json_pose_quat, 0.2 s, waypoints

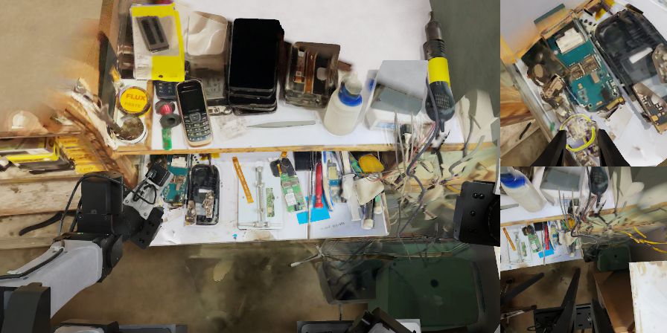R 181 -305 336, 41 -5 -91, -13 -99 0, 16. L 255 162 31, 47 -24 -85, -57 -82 -8, 33. Camera 58 -25 877, 31 -1 -95, -2 -100 0
{"right": {"position": [0.181, -0.305, 0.336], "rotation": [0.013, 0.976, -0.065, 0.210], "gripper": 0.016}, "left": {"position": [0.255, 0.162, 0.031], "rotation": [0.045, 0.914, -0.300, 0.269], "gripper": 0.033}}

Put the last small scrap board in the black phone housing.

{"right": {"position": [0.182, -0.305, 0.336], "rotation": [0.016, 0.975, -0.060, 0.213]}, "left": {"position": [0.245, 0.156, 0.027], "rotation": [0.072, 0.911, -0.307, 0.267], "gripper": 0.034}}
